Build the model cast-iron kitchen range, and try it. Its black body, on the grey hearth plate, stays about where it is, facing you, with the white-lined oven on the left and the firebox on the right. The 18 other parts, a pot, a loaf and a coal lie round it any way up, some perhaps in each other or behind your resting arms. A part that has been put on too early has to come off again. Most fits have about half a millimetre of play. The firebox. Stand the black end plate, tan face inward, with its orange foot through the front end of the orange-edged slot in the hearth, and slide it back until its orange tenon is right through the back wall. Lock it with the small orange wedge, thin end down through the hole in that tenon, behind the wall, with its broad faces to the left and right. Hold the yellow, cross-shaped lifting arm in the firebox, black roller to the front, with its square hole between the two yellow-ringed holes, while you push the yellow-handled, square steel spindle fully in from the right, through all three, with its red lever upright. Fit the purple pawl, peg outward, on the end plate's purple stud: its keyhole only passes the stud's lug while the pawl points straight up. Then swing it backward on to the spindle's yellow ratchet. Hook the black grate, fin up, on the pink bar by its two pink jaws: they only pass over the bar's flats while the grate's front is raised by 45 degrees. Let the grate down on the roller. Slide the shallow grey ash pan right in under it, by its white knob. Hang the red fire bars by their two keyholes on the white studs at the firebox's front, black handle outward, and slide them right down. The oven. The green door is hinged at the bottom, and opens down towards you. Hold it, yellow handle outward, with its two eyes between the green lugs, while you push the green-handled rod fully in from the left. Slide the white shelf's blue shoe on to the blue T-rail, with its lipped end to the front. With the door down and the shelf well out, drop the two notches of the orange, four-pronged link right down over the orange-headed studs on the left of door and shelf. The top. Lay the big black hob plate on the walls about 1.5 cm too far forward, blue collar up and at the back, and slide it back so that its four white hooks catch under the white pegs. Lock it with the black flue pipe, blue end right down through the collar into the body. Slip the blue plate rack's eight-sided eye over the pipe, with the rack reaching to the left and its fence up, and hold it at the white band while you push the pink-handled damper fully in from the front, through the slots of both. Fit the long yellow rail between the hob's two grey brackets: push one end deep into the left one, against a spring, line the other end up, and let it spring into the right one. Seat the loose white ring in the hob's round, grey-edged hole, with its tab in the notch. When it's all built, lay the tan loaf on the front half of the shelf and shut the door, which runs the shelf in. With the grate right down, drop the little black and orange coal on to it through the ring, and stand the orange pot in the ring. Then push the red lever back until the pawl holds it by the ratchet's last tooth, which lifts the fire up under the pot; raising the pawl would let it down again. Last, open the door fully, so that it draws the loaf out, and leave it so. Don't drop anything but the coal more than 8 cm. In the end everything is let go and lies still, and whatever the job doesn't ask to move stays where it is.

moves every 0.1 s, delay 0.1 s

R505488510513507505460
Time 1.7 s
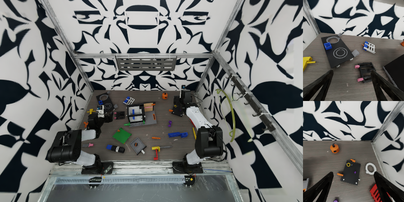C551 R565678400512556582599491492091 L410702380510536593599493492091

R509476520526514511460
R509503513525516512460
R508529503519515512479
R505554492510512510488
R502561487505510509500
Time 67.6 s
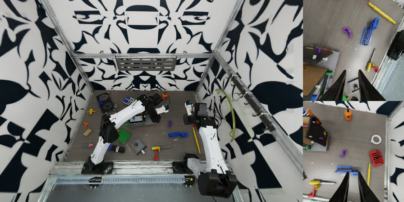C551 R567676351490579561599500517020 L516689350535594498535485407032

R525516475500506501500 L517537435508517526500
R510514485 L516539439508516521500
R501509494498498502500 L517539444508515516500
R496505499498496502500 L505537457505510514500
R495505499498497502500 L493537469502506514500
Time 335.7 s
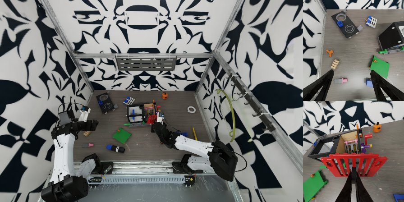C551 R509694354473544586595526516008 L399678343507577563599500490090

R488492510521506497494
R489490509519506498494
R491491508518506499494
R492489508516506501494
R494488509515506501494
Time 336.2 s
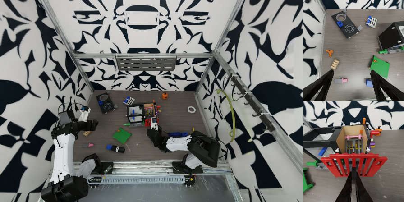C551 R504703354479537591598509519008 L399678343507577563599500490090

R495487509514506502494
R495488508513505502494
R495489508511505503494
R496489508510504503494
R495489509508503503494
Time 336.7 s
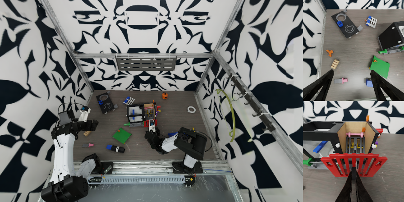C551 R502709355482532593598501518008 L399678343507577563599500490090

R493489510507501503494
R496486518507503504494
R499483526507505505494
R498479524507505507494
R497476520507505508494
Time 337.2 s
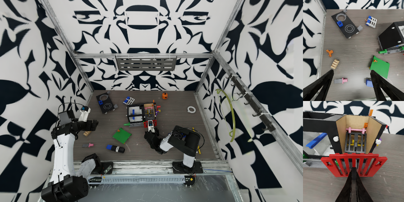C551 R502713356483533593598496519008 L399678343507577563599500490090

R496473518508505509494
R496473518508505509494
R496473518508505509494
R497473518508505509494
R497473518508505509494
R496473518508505509494
R498476511508505509494
R499479506508505509494
R500482502508505509494
R501483499508505509494
R503485498508505508494
R503486496507505508494
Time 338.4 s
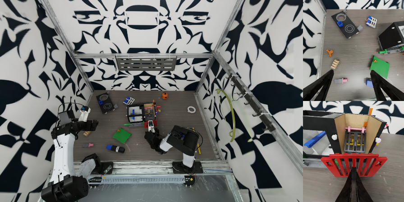C551 R502714356484532593598496518008 L399678343507577563599500490090

R503487497506505508494
R502486497506505508494
R502487497506504508494
R502486498506504507494
R502486501506504507494
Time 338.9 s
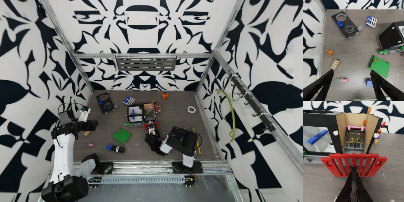C551 R503715353483531594598497519008 L399678343507577563599500490090

R501484504506505507494
R501484504506505507494
R501485504505505507494
R500485504505504507494
R500486504505503507494
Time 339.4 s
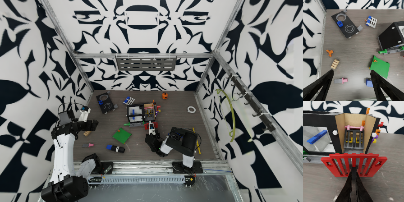C551 R504715353484529594599498517008 L399678343507577563599500490090

R499488503504502505494
R499492502502501503494
R499496501
R499498500
R499498500
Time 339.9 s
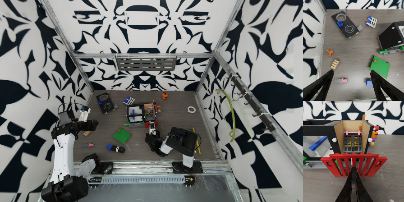C551 R504712353486525596599502514008 L399678343507577563599500490090

R499498500
R499498500
hold
hold
hold
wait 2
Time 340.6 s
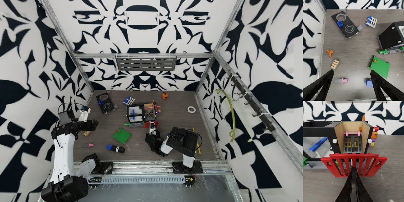C551 R504711353486525596599502514008 L399678343507577563599500490090

hold
hold
hold
R501499500499500498494
R503498500497500494494
R497484504499499499494
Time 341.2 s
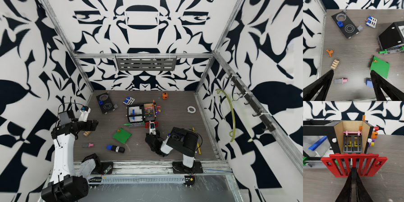C551 R504711353486526596599500514008 L399678343507577563599500490090

R491472509502499505494
R489484512502498504494
R489501514500497499494
R497511519499499496494
R502512523499502496494
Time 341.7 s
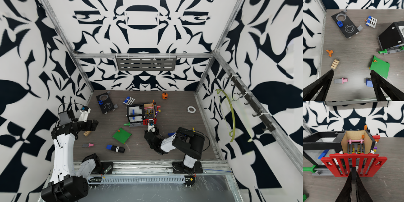C551 R501705356483524596599505516008 L399678343507577563599500490090

R503507518500502497494
R500503511
R498503504
R499504503
R499504503
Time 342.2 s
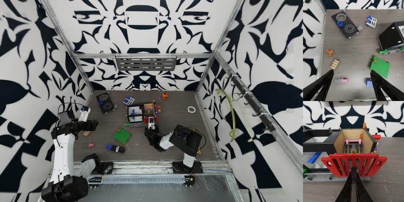C551 R502706361486525596599503513008 L399678343507577563599500490090

R499504503
R498503502
R499501502
hold
hold
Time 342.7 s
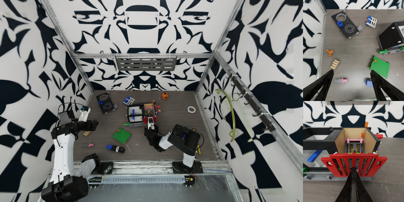C551 R501707361486525596599502515008 L399678343507577563599500490090

hold
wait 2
R501500503
R501500505499500500494
R501499508
R500500505
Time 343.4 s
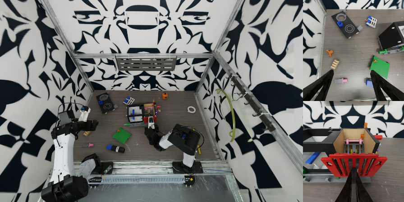C551 R501707363486525596599503514008 L399678343507577563599500490090

R499501502
R499503499
R499503499
R500503499
R500503499
R500503499
R500502499
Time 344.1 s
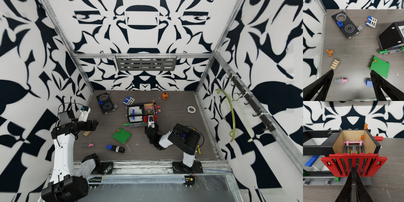C551 R501706364486525596599503514008 L399678343507577563599500490090

R500502499
hold
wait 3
R500500502
R500500504
R499499506
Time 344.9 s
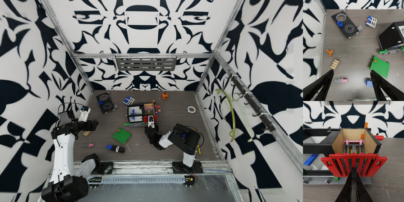C551 R501707364486526596599502514008 L399678343507577563599500490090

R499499507
R499499505
R499500503
R499500503
R499500503
R499500503
R499500503
R499500503
R499500503
R499500504
R499500504
R499500504
R499500504
R499500504
R499500504
R499500504
R499500504
R499500504
R499500504
R498500503
R496499502500499500494
R497499505
R498499508
R498499508
R500500500
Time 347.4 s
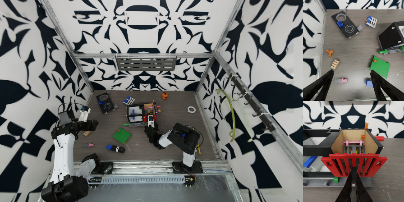C551 R501707366486525596599502514008 L399678343507577563599500490090

R500500500500500500494
R502500498
R501500498
R501499501
R501499504
R501499503
R500499502
hold
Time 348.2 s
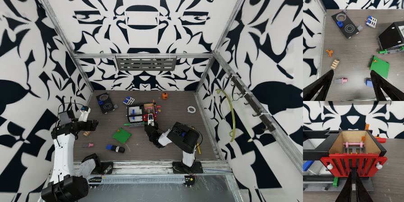C551 R501706368486526596599502514008 L399678343507577563599500490090

hold
R501503498499500500494
R502505495498500499494
R502506494
R501506495
R502506497500500500494
R502509497
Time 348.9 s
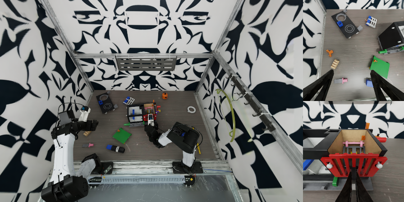C551 R501707367486526595599501514008 L399678343507577563599500490090

R502512496499500500494
R502514496
R503516496497499498494
R503516496497499498494
R502515495497499497494
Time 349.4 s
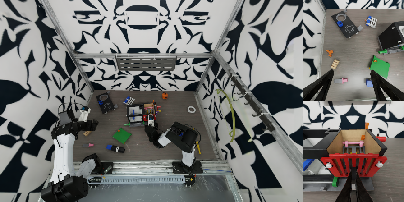C551 R501707368486525596599503514008 L399678343507577563599500490090

R501515495497499497494
R502515495497499497494
R502515495497499497494
R502515495497499497494
R502514495497499497494
